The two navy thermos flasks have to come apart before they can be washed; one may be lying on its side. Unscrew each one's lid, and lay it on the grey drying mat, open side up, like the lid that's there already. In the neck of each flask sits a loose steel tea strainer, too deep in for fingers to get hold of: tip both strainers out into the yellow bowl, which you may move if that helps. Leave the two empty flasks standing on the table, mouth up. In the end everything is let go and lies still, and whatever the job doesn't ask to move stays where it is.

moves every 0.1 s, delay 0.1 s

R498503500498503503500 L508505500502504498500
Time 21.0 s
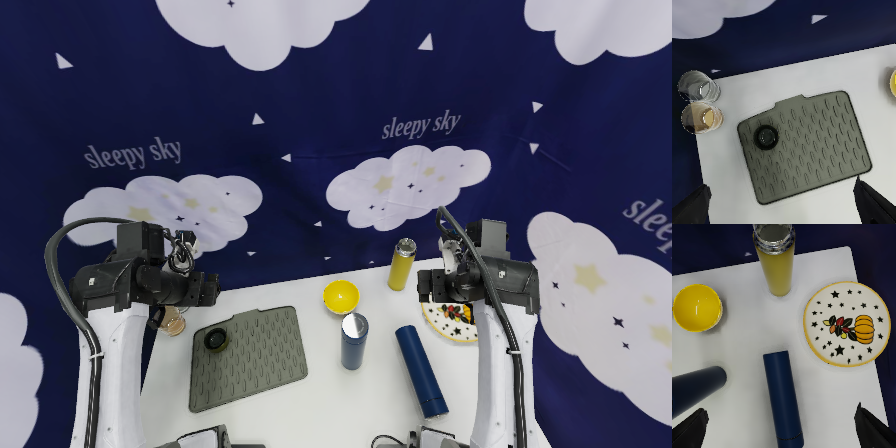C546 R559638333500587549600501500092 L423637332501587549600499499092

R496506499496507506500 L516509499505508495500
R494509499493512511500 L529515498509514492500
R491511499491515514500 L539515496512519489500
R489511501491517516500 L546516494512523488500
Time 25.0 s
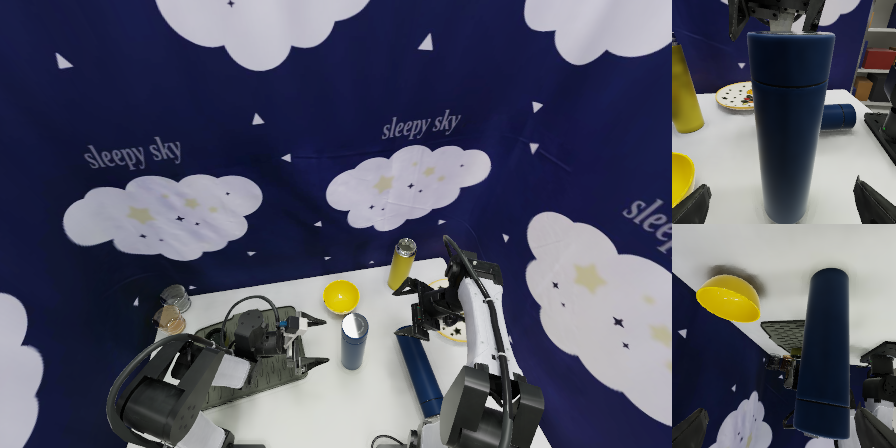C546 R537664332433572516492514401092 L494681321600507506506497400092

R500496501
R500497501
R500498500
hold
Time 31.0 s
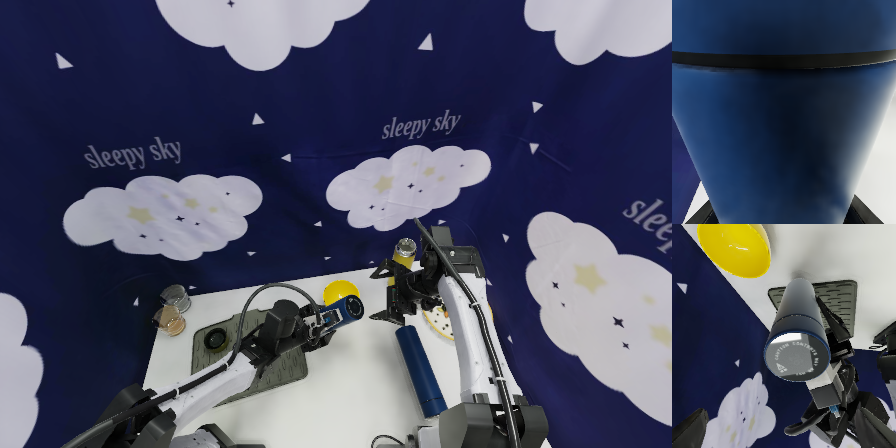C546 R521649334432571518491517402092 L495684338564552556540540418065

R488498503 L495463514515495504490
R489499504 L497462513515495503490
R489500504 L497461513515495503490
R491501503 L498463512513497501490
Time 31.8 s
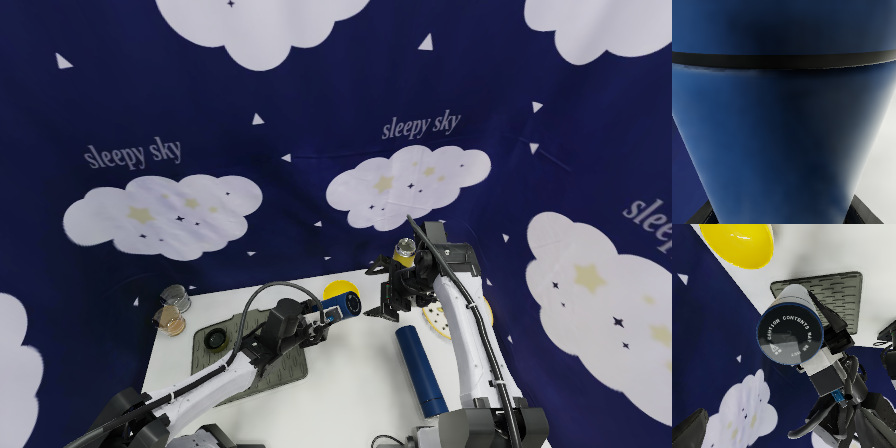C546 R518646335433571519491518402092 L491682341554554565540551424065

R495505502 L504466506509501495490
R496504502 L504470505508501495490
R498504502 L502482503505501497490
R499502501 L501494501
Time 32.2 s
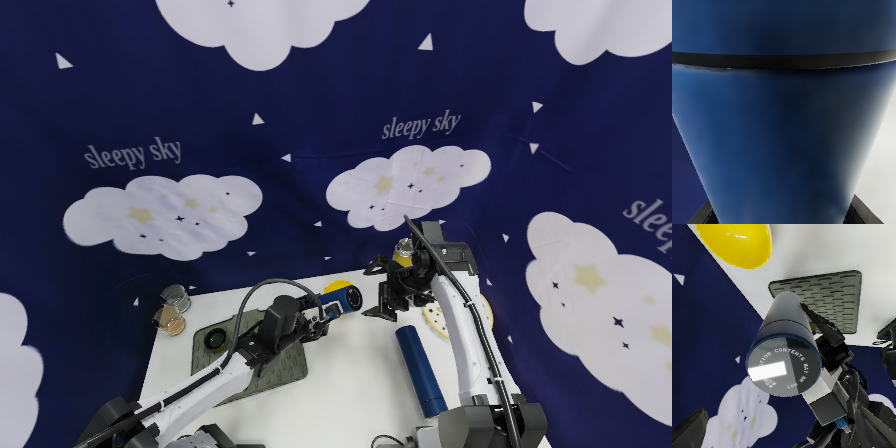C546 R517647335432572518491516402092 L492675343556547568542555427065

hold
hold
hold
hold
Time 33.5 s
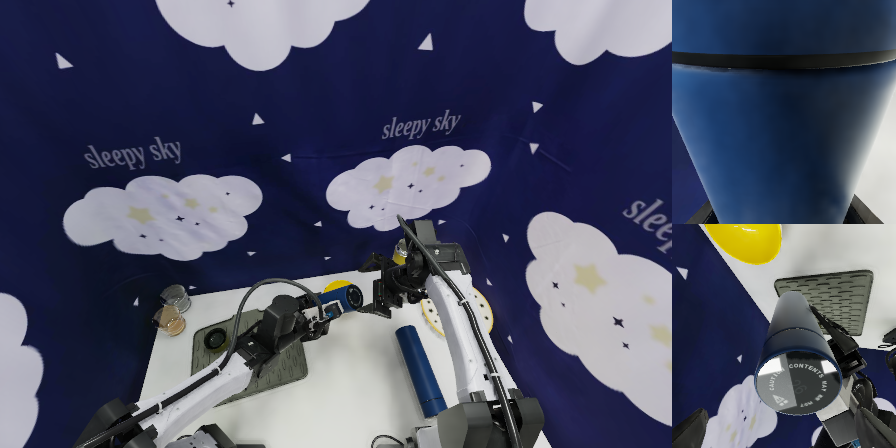C546 R514649339432571520492520402092 L493674343557547568541555427065

R492517495496501500500
R495512493496502500500
R496510493497502500500
R496510494497501500500
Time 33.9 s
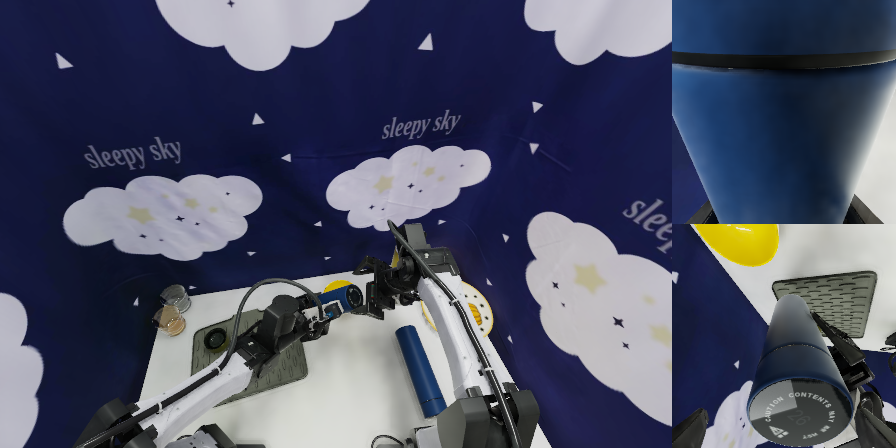C546 R511653339432571519492518402092 L493674343557547568541555427065

R496510493
R497510493
R497511494
R497510494
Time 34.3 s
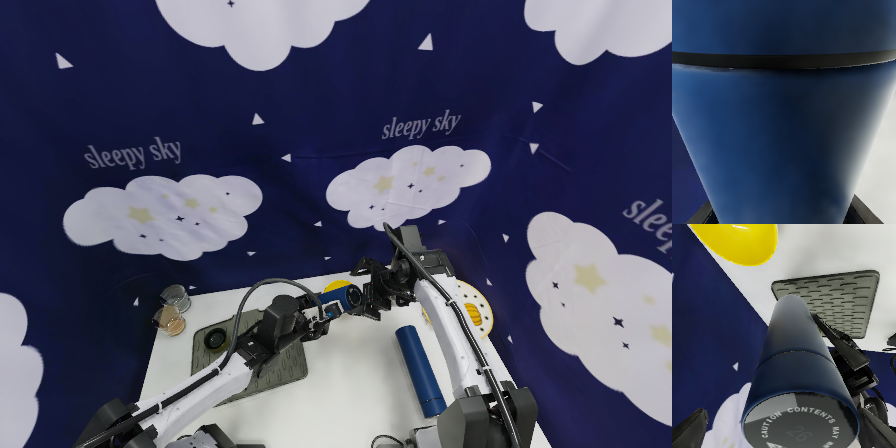C546 R509654340432571519492518402092 L493674343557547568541555427065

R498509493
R500508493497501499500
R501506493
R502506493
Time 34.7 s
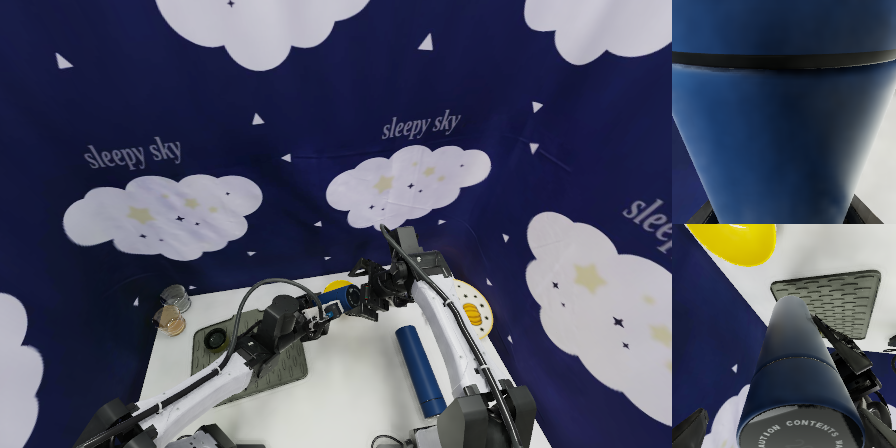C546 R508655340432571519492517402092 L493674343557547568541555427065

R502505493
R502505493
R501503494
R501502496
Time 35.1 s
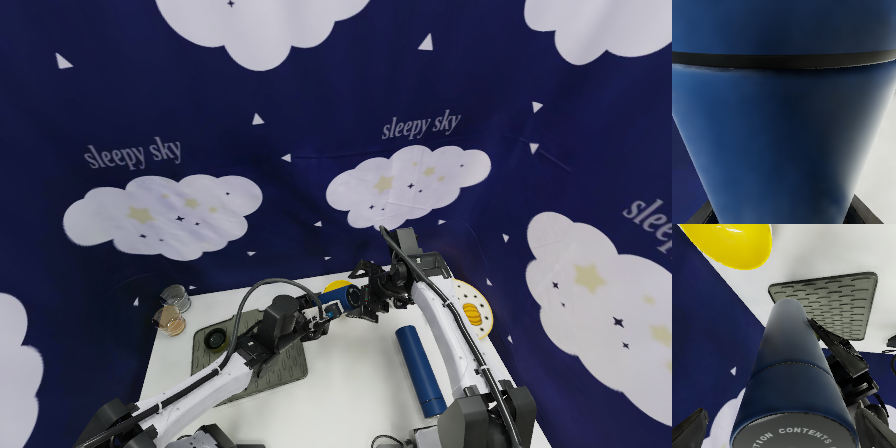C546 R509656339433572518491516402092 L493674343557547568541555427065

R501501497
hold
hold
hold
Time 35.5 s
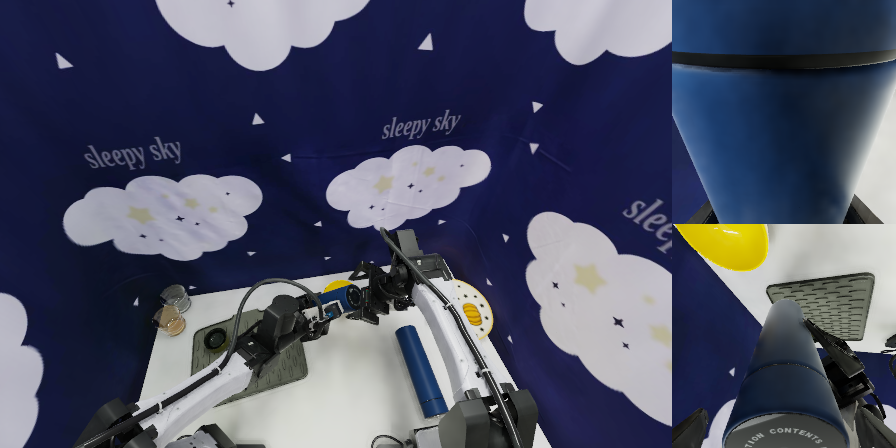C546 R509656338433572518491516402092 L493674343557547568541555427065

hold
R500500500500500500460
R500500500500500500460
R500500500500500500460
R500500501501500500460
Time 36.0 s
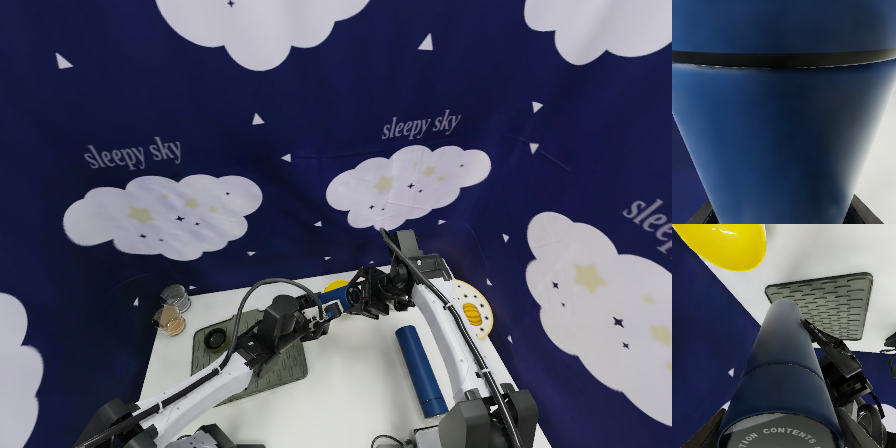C546 R509657338433572517491515402065 L493674343557547568541555427065

R500500501501500500460
R500500501500500500460
R500500501509491498490 L499501500
R500500501518481495490 L498502501
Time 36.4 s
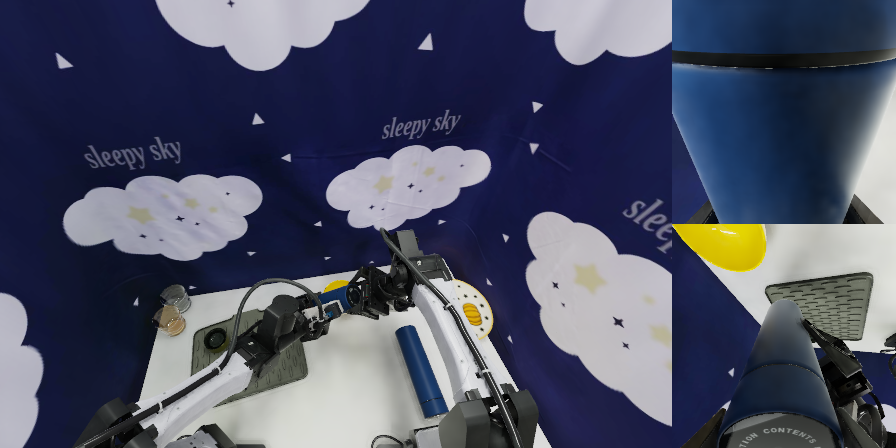C546 R509657338433572517492516402065 L493674343557547568541555427065

R500500501532466491490 L497503500
R500500501543455488490 L497505500
R500500501550448486490 L496506500
R500500501553445485490 L495507500
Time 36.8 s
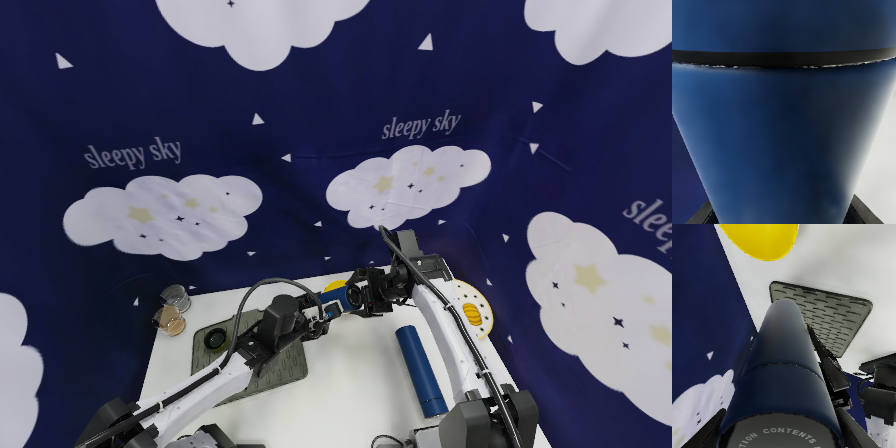C546 R509656338433572518527546416065 L493674343557546568541555428065

R500500501552445485490 L494508500
R500500501551446485490 L494509500
R500501501548449486490 L493510499
R501501501546451487490 L493510499
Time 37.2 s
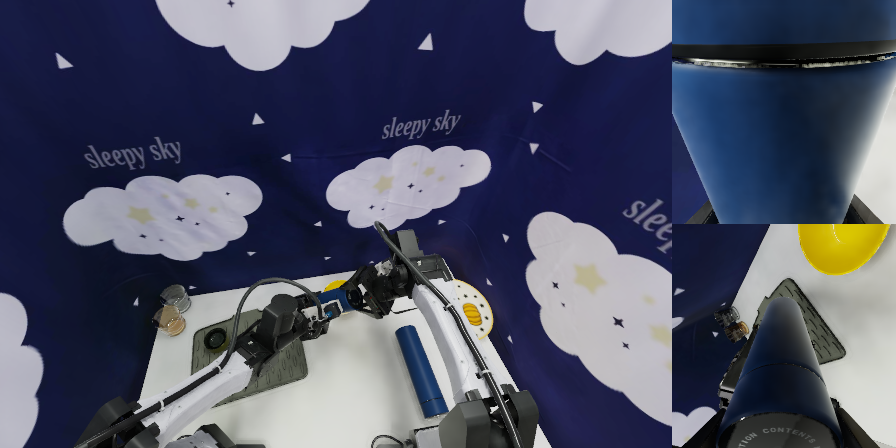C546 R508656338433572518566569470065 L493674343558545567540556428065

R502499501532465491490 L493510499
R503498500520479494490 L493509499
R507493499510489497490 L494509499
R510489498505494499490 L494508500
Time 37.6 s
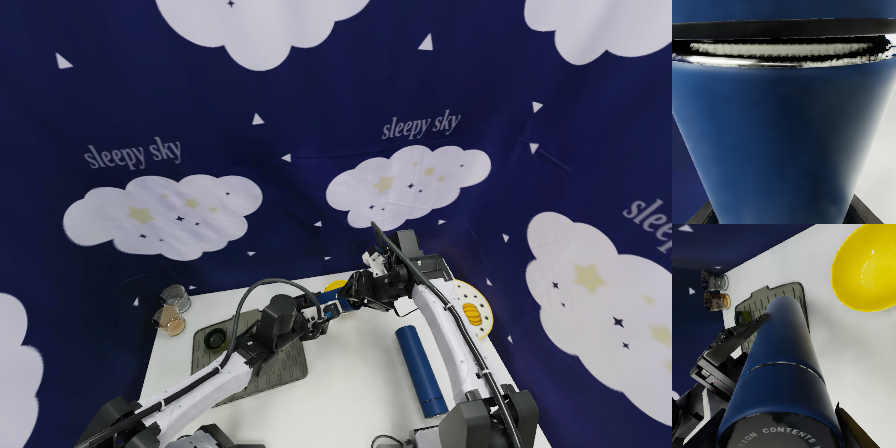C546 R508656337433572518574567507065 L492675343559546567540556427065

R510487500504496500490 L494508500
R510485502504497500490 L493506502499497501490
R509484503504498501490 L494503502499497500490
R508485503503498501490 L496501502
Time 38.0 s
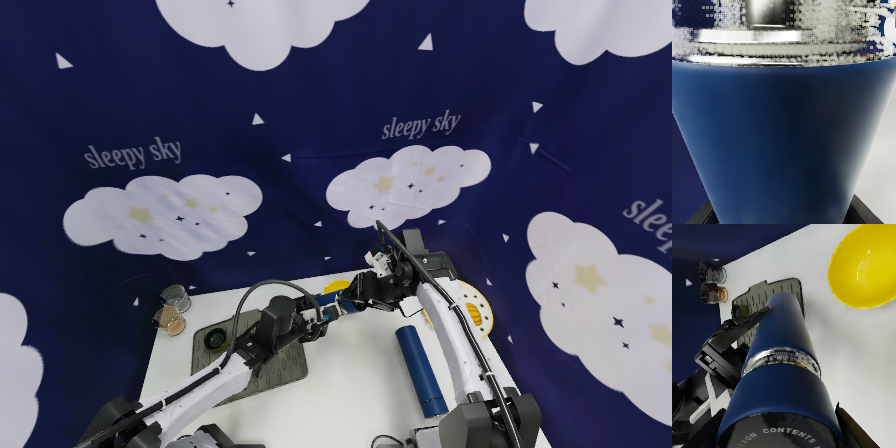C546 R512654335434574516575566508065 L491676343558546567540556427065

R507484505504499502490 L499502499
R506484506504499502490 L501502498
R506484506504499502490 L501502498
R505485505504498502490 L501502498
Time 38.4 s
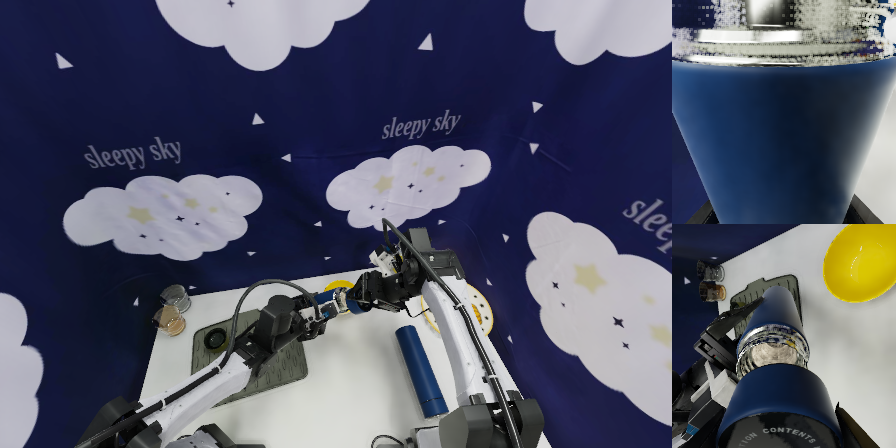C546 R514652334435574516576565508065 L491676344557546568541555428065

R503487506504498502490 L501501498
R501489506503498503490 L501501498
R500490507503499503490 L501500498
R500491507502499503490 L501500498
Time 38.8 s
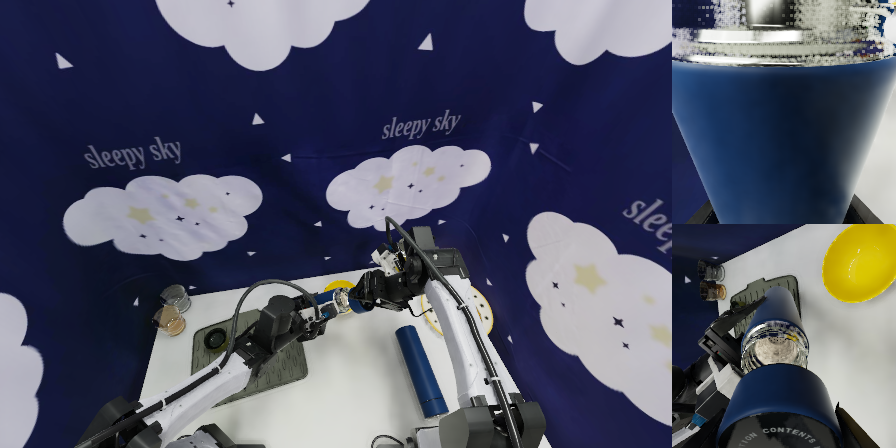C546 R515651334435574517576564509065 L490676344557547568541555428065

R499491507502499503490
R499491507502499503490
R499493504502499503490
R499495502
